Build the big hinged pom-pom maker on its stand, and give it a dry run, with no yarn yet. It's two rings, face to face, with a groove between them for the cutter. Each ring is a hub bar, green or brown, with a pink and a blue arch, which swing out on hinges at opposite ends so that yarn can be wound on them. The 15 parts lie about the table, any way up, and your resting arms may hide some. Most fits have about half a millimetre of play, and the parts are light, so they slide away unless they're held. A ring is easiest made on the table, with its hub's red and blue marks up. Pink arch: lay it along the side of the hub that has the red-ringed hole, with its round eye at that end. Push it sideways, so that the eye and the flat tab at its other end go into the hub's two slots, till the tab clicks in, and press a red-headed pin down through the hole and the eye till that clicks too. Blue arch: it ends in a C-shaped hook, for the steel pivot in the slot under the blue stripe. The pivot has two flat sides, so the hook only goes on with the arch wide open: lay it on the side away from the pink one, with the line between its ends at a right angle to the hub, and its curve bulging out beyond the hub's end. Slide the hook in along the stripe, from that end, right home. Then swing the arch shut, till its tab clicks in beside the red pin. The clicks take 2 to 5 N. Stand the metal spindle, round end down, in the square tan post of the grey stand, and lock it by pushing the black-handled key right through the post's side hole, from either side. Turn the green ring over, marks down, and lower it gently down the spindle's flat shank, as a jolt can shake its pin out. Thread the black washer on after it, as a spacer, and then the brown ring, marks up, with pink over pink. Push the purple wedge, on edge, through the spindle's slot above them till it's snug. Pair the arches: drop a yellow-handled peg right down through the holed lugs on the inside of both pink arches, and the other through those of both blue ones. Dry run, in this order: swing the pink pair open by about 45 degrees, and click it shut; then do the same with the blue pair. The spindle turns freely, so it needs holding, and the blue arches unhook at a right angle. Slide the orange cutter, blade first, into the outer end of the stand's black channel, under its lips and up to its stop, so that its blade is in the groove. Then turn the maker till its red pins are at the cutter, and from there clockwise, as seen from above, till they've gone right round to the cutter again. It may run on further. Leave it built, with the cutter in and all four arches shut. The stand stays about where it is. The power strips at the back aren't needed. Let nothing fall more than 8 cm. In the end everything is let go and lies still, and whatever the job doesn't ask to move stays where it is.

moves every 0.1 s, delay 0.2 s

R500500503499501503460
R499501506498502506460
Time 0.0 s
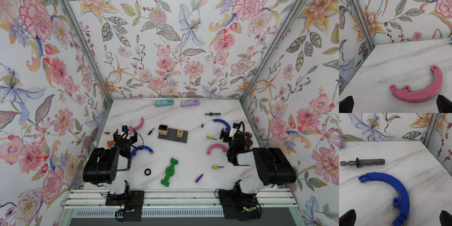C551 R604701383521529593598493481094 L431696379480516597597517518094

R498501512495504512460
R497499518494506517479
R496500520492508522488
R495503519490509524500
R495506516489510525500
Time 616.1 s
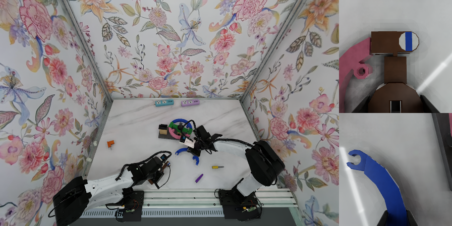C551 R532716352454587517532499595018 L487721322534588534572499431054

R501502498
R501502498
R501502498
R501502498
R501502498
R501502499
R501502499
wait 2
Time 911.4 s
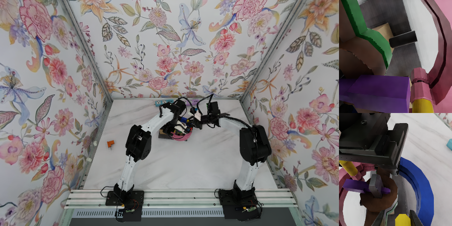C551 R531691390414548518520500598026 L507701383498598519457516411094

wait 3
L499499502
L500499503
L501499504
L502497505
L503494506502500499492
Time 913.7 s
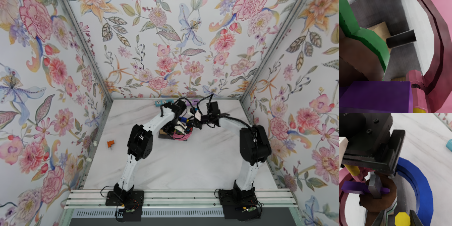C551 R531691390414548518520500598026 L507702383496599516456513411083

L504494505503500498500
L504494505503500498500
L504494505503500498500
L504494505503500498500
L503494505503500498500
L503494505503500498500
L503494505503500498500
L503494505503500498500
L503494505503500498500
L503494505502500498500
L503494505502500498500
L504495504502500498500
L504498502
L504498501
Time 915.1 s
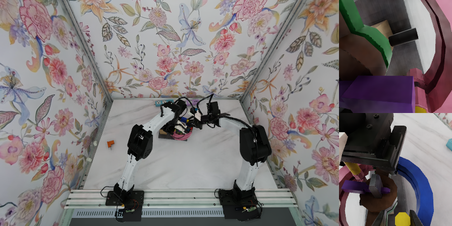C551 R531691390414548518520500598026 L507701384495598518456514411083

L504498502
L504498501
L504498501
L504498501
L504498502
L504498502
L504498502
L504498501
L504498501
L504498502
L504498502
L504499501
L504498501
L504498502
L504498502
L504498502
L504498501
L504498502
L504498501501501497476
L504498502501501497476
R500501498 L505499501501500497486
R500502497 L505499501501500497490
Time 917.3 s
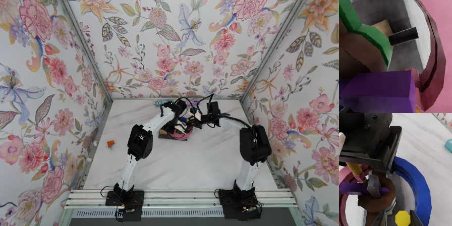C551 R531691391414548519521499598026 L507701384495598518455514412072

R500501497 L505499501501500497490
R500501497 L504499501501499497490
R500501497 L504499501
R500502497 L504499501
R500501497 L504498501
R500501497 L504499501
R500501497 L504499501
R500501497 L504499501
R500501497 L504499501
R500501498 L504499501
R500501498 L504499501
R500501498 L504499501
R500501498 L504499501
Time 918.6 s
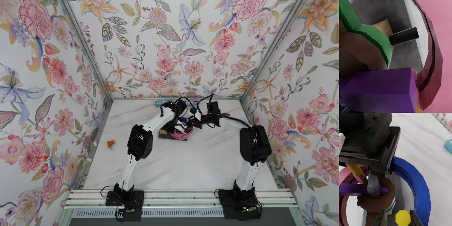C551 R531691391414548519521498598026 L507701384495598518455514412070

R500501498 L504498501
R500501498 L504498501
R500501498 L504499501500500498517
R500501498 L504499501500499498517
R499501498 L503499501500500498512
L499499498
L499499498
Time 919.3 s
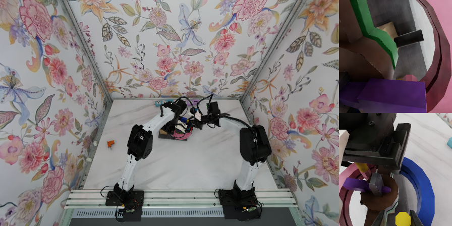C551 R531691390414549517520501598026 L508701385497598519456516412086

L500499498
L499499498
L499499498
R499499501 L499499498
L500499498
L500499498
L500499498
L499499498
L499499498
L499499498
L500499498
L500499498
L500499498
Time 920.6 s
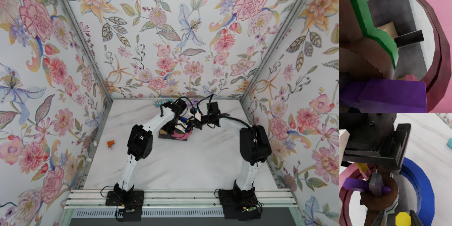C551 R531691390414548518520501598026 L508701385497598519456516412086

L499499498
L499492497
L498485497
L497471495
L496462493
L495469493
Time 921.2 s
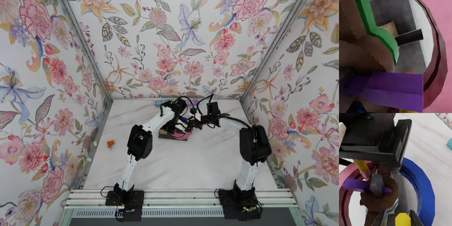C551 R531691390414548518520500598026 L508699385498598519456517412086

L491473488497499501500
R503500502 L483481479492498503500
R504500503 L478488474490496499500
R504500503 L476490475490493493500
R504500503 L472497474490489488500
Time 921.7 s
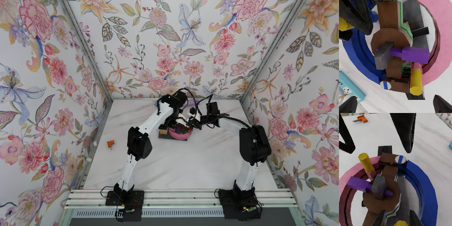C551 R530691389414547517519500598026 L510685386504597525458524413086

R504500503 L474499478491487484500
R503500503 L479502481493486481500
R502500502 L485503484494487478500
R502500502 L487504484494487477500
R502500502 L488503486495487477500
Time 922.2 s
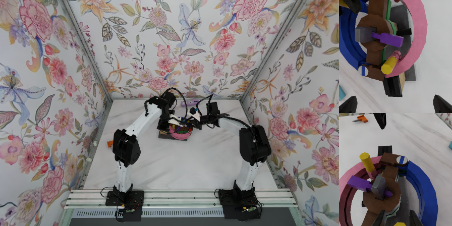C551 R530691389414547517519500598026 L501683378520596518476523406086

R502500502 L489503486495487477500
R502500502 L489503485495487476500
R502500501500501500493 L489503485494487476500
R502500500500502500493 L489503485494487476500
R503500499 L490502486494487476500
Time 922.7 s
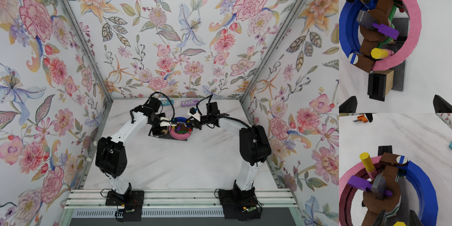C551 R530691389414548516519500598025 L495684373543588520501522402086

R503499498501503500500 L490502485494487476500
R502496500502503500500 L490502485494487476500
R502492502503503500500 L490501487495489478500
R501489504504502500500 L494500490496492482500
R501489505504502500500 L495501492497493485500
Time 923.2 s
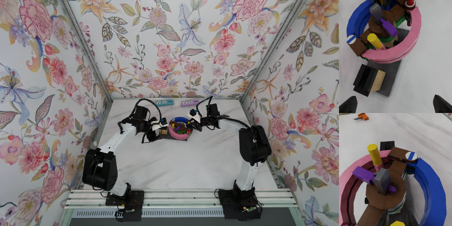C551 R530694388414548515519503598020 L489686369561575526523514404086

R501490504503502500500 L495502491496494487500
R501491504503502500500 L493504490496494488500
R501491504503502500500 L493504490496494488500
R501491504503502500500 L493505490496494489500
R501490505504502500500 L494505490496495490500
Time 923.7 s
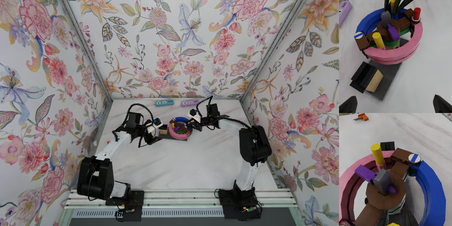C551 R530693388414548516520503598020 L486685367572561533537506407086

R501491504503502500500 L495504492496497493500
R501491504503502500500 L497504494497498496500
R501493504503502500500 L498505495497499498500
R501493504503502500500 L498508494497500499500
R501494504503502499500 L497509493496500500500
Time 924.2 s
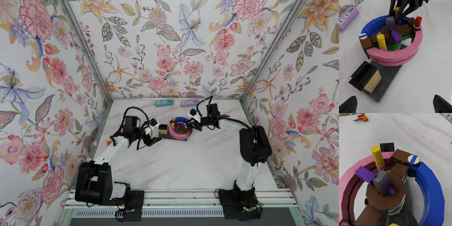C551 R530693388414548516520503598020 L485684366576554536542501409086

R501494503503502499500 L497510492496500500500
R501494503503502499500 L496510492496500501500
R501494503 L496511493496500501500
R501494503 L496510493496500501500
R501495502 L496510493496500501500
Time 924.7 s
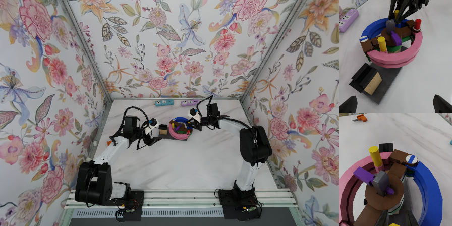C551 R530692388414548517520502598020 L485684366577553537542501409086

R501495502 L496510493496500501500
R501495502 L496510493496500501500
R501497502 L496510493496500501500
R501498502 L497510492496500501500
R501498501 L498509493496500501500
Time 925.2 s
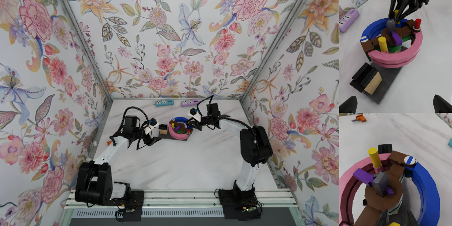C551 R530692388414548518521501598020 L485684366577552537542501409086

R500498501 L499505495
R500498501 L500502497
R500498501 L500502498
R501498502 L500501498
R501498502 L500501498
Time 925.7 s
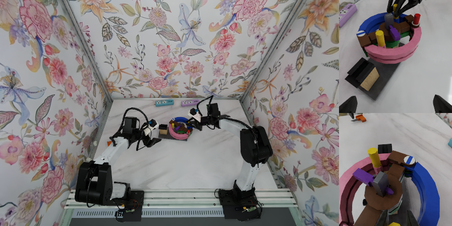C551 R530692388414548518521501598020 L484686365577554535543498410086

R501498501 L500501498
R500498501 L500501498
R500497501 L500501498
R501497501 L500501498
R501498501
R501498501
R500497501
R500498501
R500498501
R501497502
R501498502
R501497501
R500498501
R500498501
R501498501
R501498501
R502498499501503500500
R503497496501505500500
R503497492501507500500
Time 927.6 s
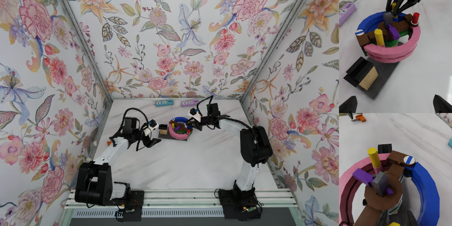C551 R530692388414548518521501598020 L484686364576554535543498410086

R502495491502510500500
R499495490502511500500
R496494490502511500500
R494494493503512501500
R494495494503513501500
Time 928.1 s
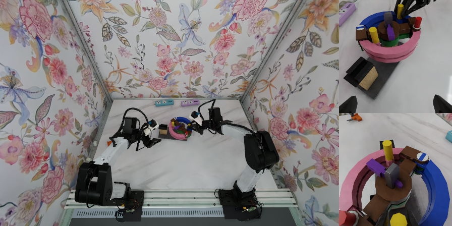C551 R532692383416549525530502595020 L484686364576554535543498410086

R494495495503513501500
R492494497503514501500
R491492499503514501500
R491493500503514501500
R494493503503511501500
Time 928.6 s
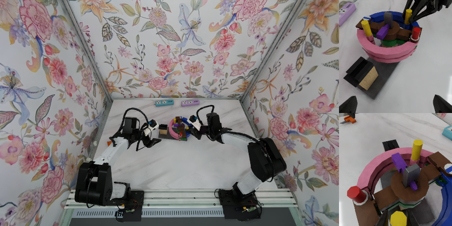C551 R529693376420549535541502591020 L484686364576554535543498410086

R496494505503510501500
R496494505503510501500
R495495503503509501500
R494494502503508501500
R494494504503508501500
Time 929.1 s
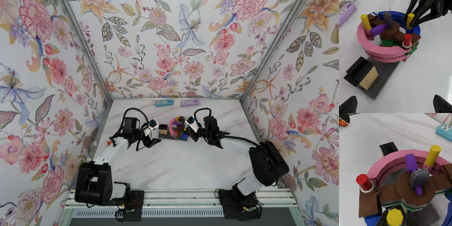C551 R526692375424549543550502586020 L484686364576554535543498410086

R495493504503507501500
R496494504503507501500
R498494504503505501500
R499494505503504501500
R500494505503503502500
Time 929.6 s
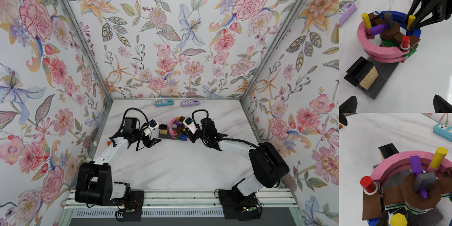C551 R524692374427550547555502583020 L484686364576554535543498410086

R499493504503503502500
R499494504503502501500
R499494504503502501500
R499494503503501501500
R499494503503501501500
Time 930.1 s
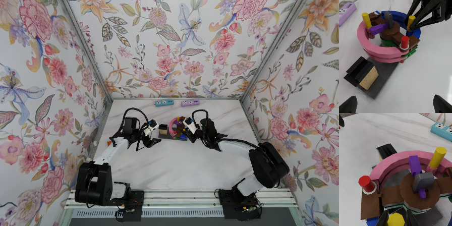C551 R524692374428550549557502582020 L484686364576554535543498410086

R499494503503501501500
R499494503503501501500
R499493503503501501500
R499494503503501501500
R499495502503501501500
R499496502
R499498501
R499498501
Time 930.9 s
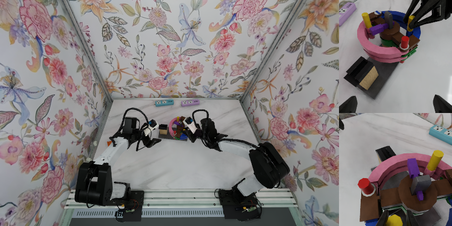C551 R524691375428548550557501582020 L484686364576554535543498410086

R499498501
R499498501
hold
R499498501
R499498501
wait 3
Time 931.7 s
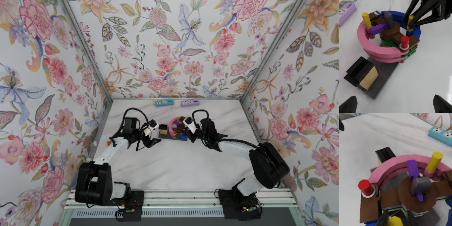C551 R523691375428548551558500582020 L484686364576554535543498410086

hold
hold
hold
R500501500500500500526
R500501500500500500526
R500501499500500500514
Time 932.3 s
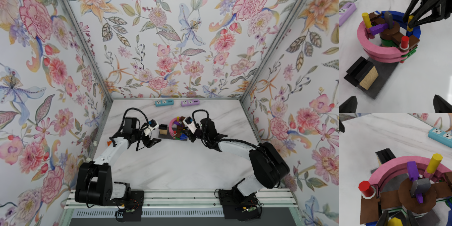C551 R523691375428547551558500582026 L484686364576554535543498410086

hold
hold
hold
R502494499
R503487498
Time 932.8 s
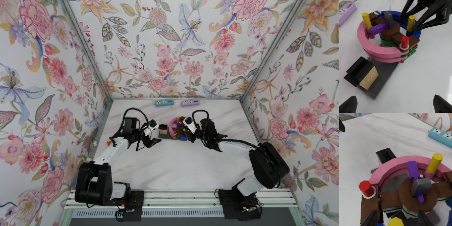C551 R523691375428547551558500582045 L484686364576554535543498410086

R506474496
R509464495
R509462497496503498500
R508464498494505497500
R509481501488510494500
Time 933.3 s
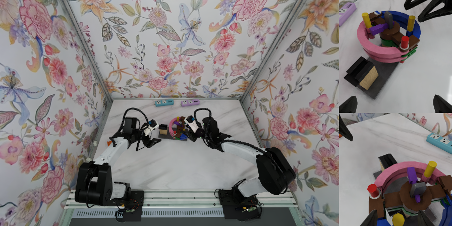C551 R524682373428545552558499582045 L484686364576554535543498410086

R509496503482514491500
R509505505479517490460
R509509506478519489460
R511517509477520488475
R512521509476521487500
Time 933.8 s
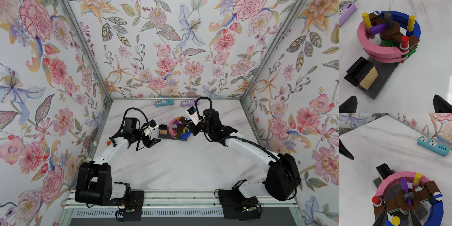C551 R525670374434551555566503575025 L484686364576554535543498410086

R513521510476521488500
R513519509477521488500
R514519508477521488500
R514521507477521487500
R515523506477521487500
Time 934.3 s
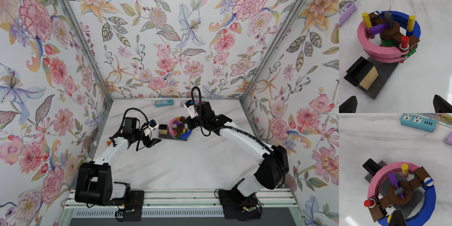C551 R527670380454570555583512554000 L484686364576554535543498410086

R515524505477521487500
R516526502477521487500
R516526501477520487500
R516528498476520487500
R516528497476520487500
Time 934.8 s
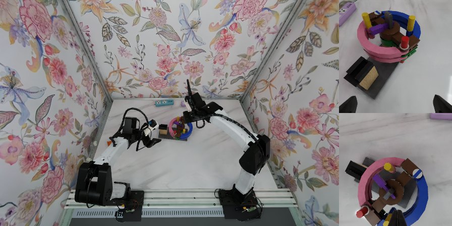C551 R528673385474585546595513530000 L484686364576554535543498410086

R517532495477519486500
R518534492478518486500
R518535489482514488500
R517532489486510490500
R515527490490506492500
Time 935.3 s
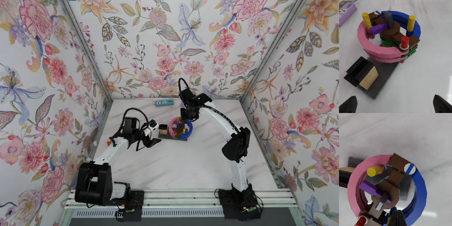C551 R528679388490594532599509507000 L484686364576554535543498410086

R513525493492504493500
R511525494493503493500
R509522497495502494500
R508520499496501495500
R508520499496501495500
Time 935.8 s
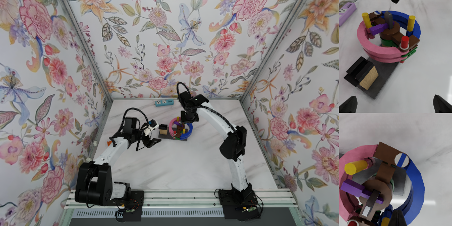C551 R530685386495597525600505501000 L484686364576554535543498410086

R508515499497501496500
R508512499497501496500
R508509499497501496500
R508507498497501496500
R508507498497501496500
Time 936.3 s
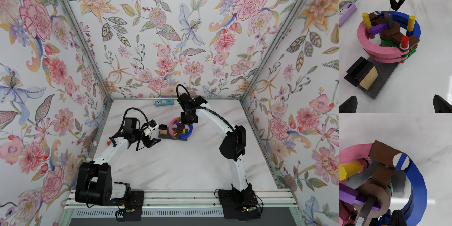C551 R530688386496597524600504500000 L484686364576554535543498410086

R508507498497501496500
R508507498497501496500
R508507498497501496500
R508507497497500496500
R507507497497500496500
R506506497497500496500
R505506497497500497500
R505506497497500497500
R504506497497500497500
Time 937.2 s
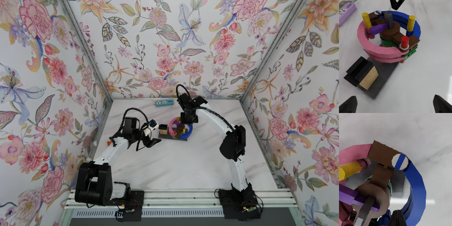C551 R531688386497597524600503500000 L484686364576554535543498410086

R504506497497500497500
R504506498498500497500
R504506498498500497500
R504506498498500498500
R504506498498500498500
R504506498498500498500
R503505498498500498500
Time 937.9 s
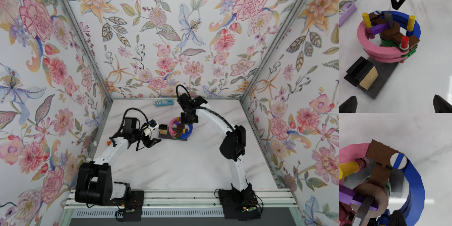C551 R531688386497597524600503500000 L484686364576554535543498410086

R503505499
R503504499
R503505499
R503505499
R503505498
R503505498
R503505499
R503505499
R503505499
R503505499
R503505499
R503504499
R503504499
R502504499
R502504499
R502504499
R502507500
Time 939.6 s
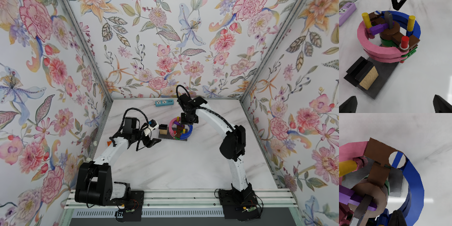C551 R531689385498597523600502500000 L484686364576554535543498410086

R503509501
R503513501
R503516502
R502517503
R501515504
R500509504
R500507504
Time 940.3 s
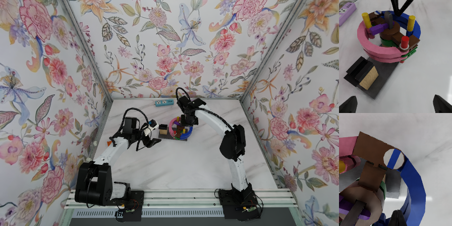C551 R532694385500598521600500500000 L484686364576554535543498410086

R500506504
R501508503
R501508502
R501507502
R501503503
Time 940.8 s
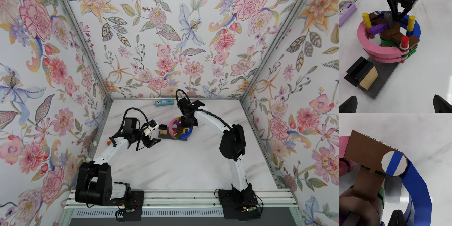C551 R532697385500598521600501500000 L484686364576554535543498410086

R501500503
R501497503
R502498502
R502498501
R502498501
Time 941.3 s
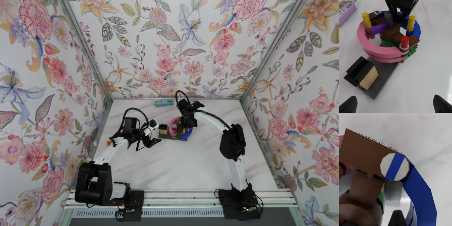C551 R532700385499598521600501500000 L484686364576554535543498410086

R502498501
R502498501
R502497501
R502497501
R502497501
R502497501
R502497501
R501497501
R501497501
R501497500
R501497500
R501497500
R501497501
R501497501
R501497500
R501496500
R500496500
R500496501
R500496501
R500496501
R500495501
R500495500
R500496500
R500496501
R500496500
R500496501
R500496500
R500495501
R500496500
R500495501
R500496501
R500496501
R500495501
R500495500
R500496500
R500496500
R500496501
R500496500
R500496500
R500496501
R500496501
R500496500
R500496501
R500496500501499500514
R501495500501499500509
R501495500501499500511
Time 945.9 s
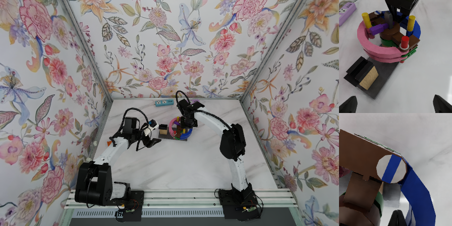C551 R532700386500598521600501499000 L484686364576554535543498410086

R500495500
R500495500
R501496500
R501495500
R501496500
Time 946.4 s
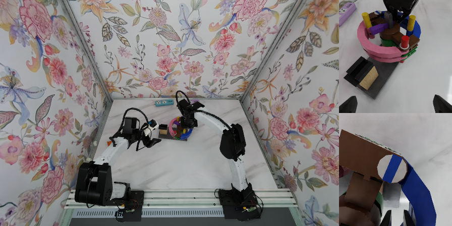C551 R532700386500598521600500499013 L484686364576554535543498410086

R501495500
R501495500
R501496500
R501496500
R501496500
R501496500501500500506
R501495500501500500506
R501496499
R501496499
R501496499
R501496499
R501496499
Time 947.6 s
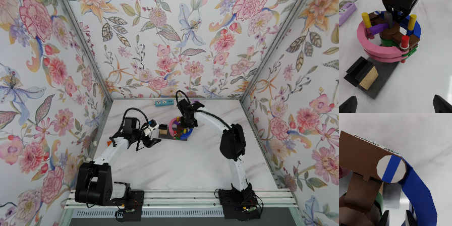C551 R532700386500598522600500499018 L484686364576554535543498410086

R501496499
R501496499
R501496499
R501496499
R500497499
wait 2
R499503500
R499504500
R499504500499499500505
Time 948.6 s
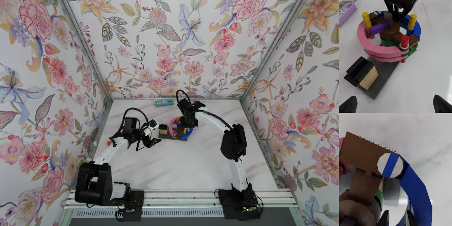C551 R533698386500597523600500499019 L484686364576554535543498410086

R499503500499499500505
R499503500
R499504500
R499504500
R499503500
R499504500
R499504500
R499503500
R499503500
R499504500
R499503500
R499504500
R499504500
R499503500
R499504500
R499504500499500500505
R499503500499500500505
R499504500
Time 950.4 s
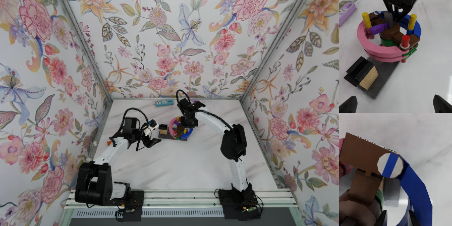C551 R533698386500597523600501500023 L484686364576554535543498410086

R498504500
R498504500
R498504500
R498504500
R498504500
R498504500
R498504500
R498504500
R498504500
R498503500
R499503500499500501505
R499503500499500501505
R499503500
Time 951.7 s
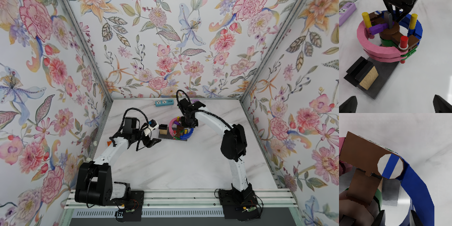C551 R533698386500597523600500500028 L484686364576554535543498410086

R498503500
R498503500
R499503500
R499503500499499501505
R499503500499499501505
